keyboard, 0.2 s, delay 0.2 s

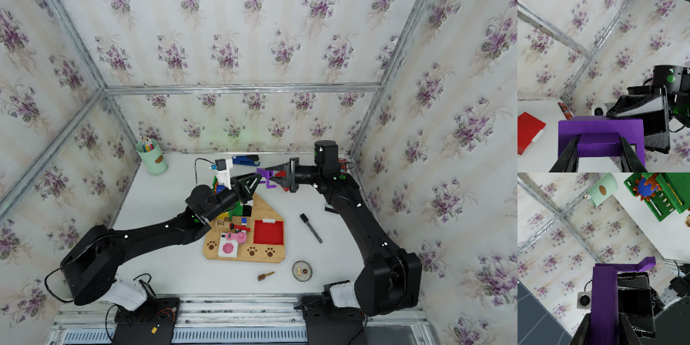R 35 545 453, -93 25 26, 2 76 -65, 23. L -9 555 446, 78 -16 61, 41 -61 -68, 35. Camera 887, 0 77 64, 100 0 0

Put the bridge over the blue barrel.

R> z12 L> x35
